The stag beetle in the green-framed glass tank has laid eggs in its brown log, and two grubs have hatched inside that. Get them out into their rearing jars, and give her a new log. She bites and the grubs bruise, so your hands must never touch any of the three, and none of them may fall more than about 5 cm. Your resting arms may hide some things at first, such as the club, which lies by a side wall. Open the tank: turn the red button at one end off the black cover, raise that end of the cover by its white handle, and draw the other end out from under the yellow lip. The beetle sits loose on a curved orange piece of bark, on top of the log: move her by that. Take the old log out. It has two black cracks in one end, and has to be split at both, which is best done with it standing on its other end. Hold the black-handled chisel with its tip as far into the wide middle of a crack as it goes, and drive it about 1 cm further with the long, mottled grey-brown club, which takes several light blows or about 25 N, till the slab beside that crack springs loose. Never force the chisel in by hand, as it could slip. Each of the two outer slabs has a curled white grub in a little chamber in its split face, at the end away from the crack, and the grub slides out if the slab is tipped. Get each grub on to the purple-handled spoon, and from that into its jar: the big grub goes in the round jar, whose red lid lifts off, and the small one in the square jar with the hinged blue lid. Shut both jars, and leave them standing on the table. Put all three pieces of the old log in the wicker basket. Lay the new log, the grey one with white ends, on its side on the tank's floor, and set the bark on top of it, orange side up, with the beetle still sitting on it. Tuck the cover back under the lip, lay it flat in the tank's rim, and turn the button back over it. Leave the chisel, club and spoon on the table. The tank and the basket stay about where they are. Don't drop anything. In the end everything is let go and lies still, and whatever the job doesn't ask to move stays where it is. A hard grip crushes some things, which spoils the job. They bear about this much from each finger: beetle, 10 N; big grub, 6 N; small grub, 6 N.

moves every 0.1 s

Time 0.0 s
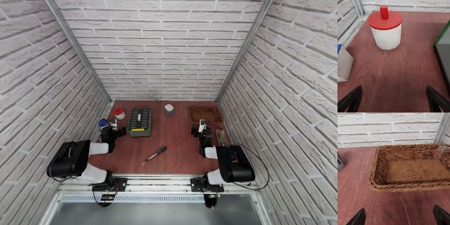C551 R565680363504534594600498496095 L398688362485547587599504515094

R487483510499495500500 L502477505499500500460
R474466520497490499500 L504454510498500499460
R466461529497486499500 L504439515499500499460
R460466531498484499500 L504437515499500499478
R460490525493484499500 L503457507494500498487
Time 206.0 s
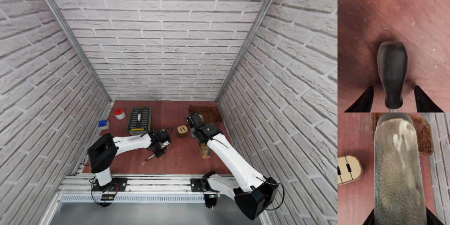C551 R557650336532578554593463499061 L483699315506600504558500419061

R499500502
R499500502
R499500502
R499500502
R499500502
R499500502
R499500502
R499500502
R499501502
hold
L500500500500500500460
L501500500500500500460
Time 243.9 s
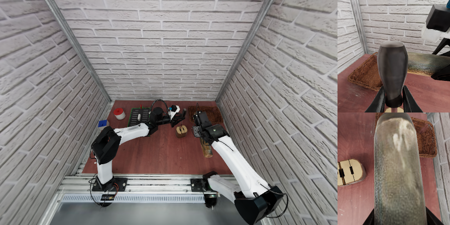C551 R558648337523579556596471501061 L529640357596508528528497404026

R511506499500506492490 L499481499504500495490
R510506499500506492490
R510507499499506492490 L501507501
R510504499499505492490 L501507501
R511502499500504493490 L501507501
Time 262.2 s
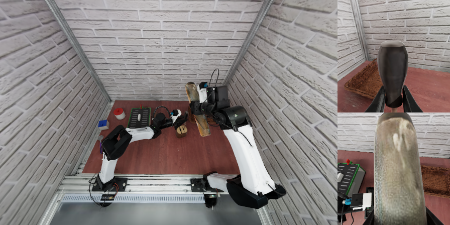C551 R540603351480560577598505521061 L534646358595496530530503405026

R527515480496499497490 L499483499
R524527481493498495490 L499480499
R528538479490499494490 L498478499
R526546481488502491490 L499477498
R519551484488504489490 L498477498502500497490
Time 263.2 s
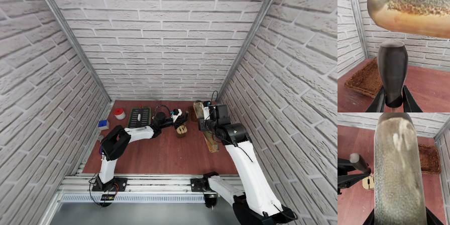C551 R555627338501573569599488512061 L535646358595499530530502405026

R515550499491513484490 L498476498503500496490
R516548499492514485490 L498476498503500496490
R515537498493512487490 L498476498503500496490
R515533498493511488490 L498475498503500496490
R514531498493510488490 L498476498503500496490
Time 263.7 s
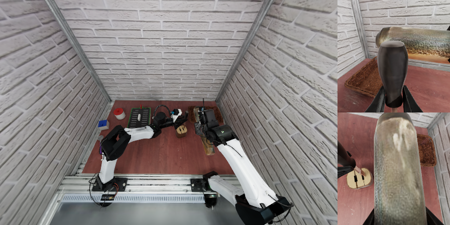C551 R556638338515575565597477503061 L534646358595500530530501405026

R514534497492509488490 L499476498503500496490
R513535495490508488490 L499476498503501496490
R514532494491508489490 L499476498503501496490
R513528493491507489490 L499476497503501496490
R514527493492507489490 L499476497504501496490
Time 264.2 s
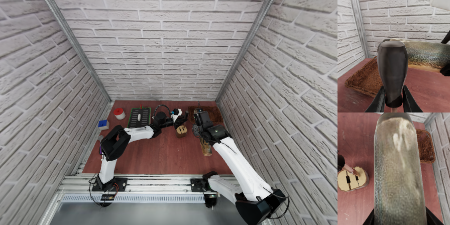C551 R557643339521575562596473499061 L534646359595500530530501405026

R514527492491506489490 L498476497504501496490
R514528492491506488490 L498476497504501496490
R514527491490506488490 L499476497504501496490
R513523491491505489490 L499476497504500495490
R514520491492505490490 L498476498504500495490
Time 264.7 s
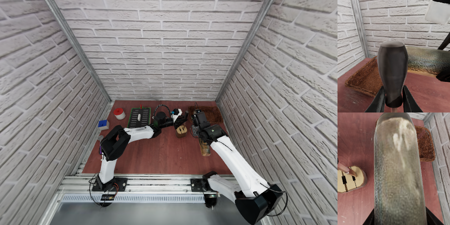C551 R557646339525576561596471498061 L534646359595500530530501405026

R515519490492505490490 L498476497504501495490
R515518490492504490490 L498476497504501495490
R514519489491504490490 L499476497504501495490
R514519489491504490490 L499476497504501495490
R514519489491504490490 L498476497504501495490
R514519489491503490490 L498476497504501495490
R514519489491503490490 L499476497504501495490
R514519489491503490490 L499476497504501495490
R514519489491503490490 L499476497504501495490
R514519489491503490490 L498476497504501495490
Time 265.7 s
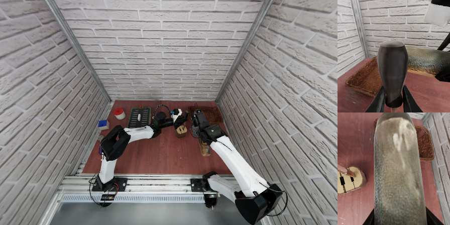C551 R558648339527575560595470496061 L534646359595500530530501405026

R512516490492503491490 L499476497504501495490
R510511491493502493490 L498476498504500496490
R507506493495502496490 L498477498504500496490
R505503494497501497490 L499477498504500496490
R505502495497501497490 L499477498504501495490
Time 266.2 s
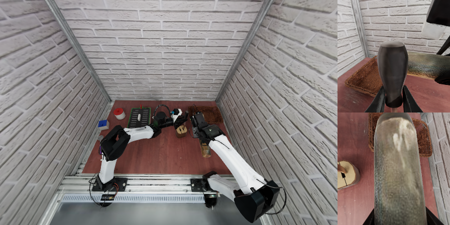C551 R559650338531577556594465496061 L534646358595501530530501405026

R505502495497501497490 L499476498504501495490
R504502495497501497490 L499476498504501495490
R504502495497501498490 L499476498504500495490
R504502495498501498490 L498476498504500495490
R504502495498501498490 L499476498504500495490
R504502495498501498490 L499476498504501495490
R504502495498501498490 L499477498504501495490
R504502496498501498490 L499476498504501495490
R503502496498501498490 L499476498504500495490
R503502496 L499477498504500495490
R502502497 L499476498504500495490
R502502497 L499476498504501495490
R502502497 L499476498504501495490
R501502497 L499476498504501495490
R501501497 L499476498504500495490
R501501497 L499477498504500495490
R502501498 L499477498504500495490
R502501498 L499477498504500495490
R502501498 L499477498504501495490
R502501498 L499477498504501495490
R502501498 L499477498504500495490
R500500500500500500490 L500500500500500500490
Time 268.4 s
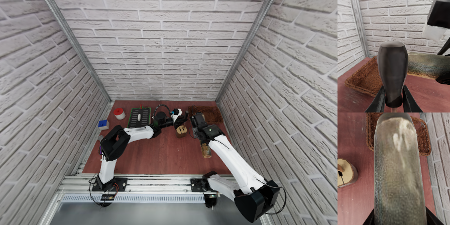C551 R560651337533577555593463496061 L534646358595501530530501405026

hold
hold
hold
R500500500
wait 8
R500499500
R501500499499500500490
hold
hold
hold
hold
hold
L500500500
hold
hold
hold
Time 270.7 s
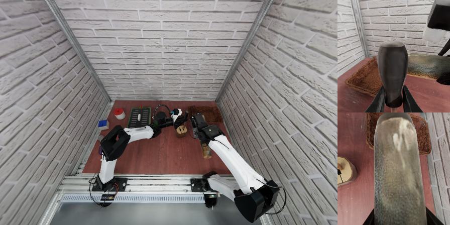C551 R560651336533577554593463497061 L534646358595501530530501405026

hold
hold
R499499501
hold
hold
R499499501
R499499501
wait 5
L500496500501500499490
L499491500
R500498501 L499488499502500498490
R500499501 L499486499503500497490
R500499501 L499483499503500497490
L499480499504500496490
L499477498504500495490
L499477498504500495490
L499477498504500495490
L499477498504500495490
L499477498505500495490
L499477498505500496490
L499477498505500496490
L499477498505500496490
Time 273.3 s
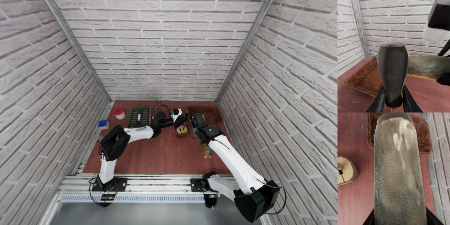C551 R560651337533578554593463497061 L534646358595501530530500405026

L499478498505500496490
L499478498504500496490
L499480498504500496490
L500483499504501496490
L500486499503501497490
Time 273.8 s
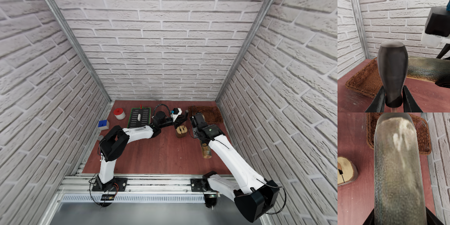C551 R560651337533578554593463497061 L534644358595499530531501405026

L500486499503500497490
L500486500504500497490
L500486500504500497490
L500486499504500497490
L500486499503500497490
L500486499503500497490
L500486499503500497490
L500486499503500497490
L500486499503500497490
L500487499502501499490
L501487499500501502490
L501488499498501504490
L501489499496500506490
L501492499498500504490
L501496499499500503490
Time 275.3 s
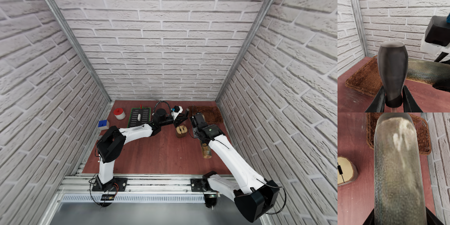C551 R560651337533578554593463497061 L534641358595505530530498405026

hold
hold
L501497500
L501495500
L501495500
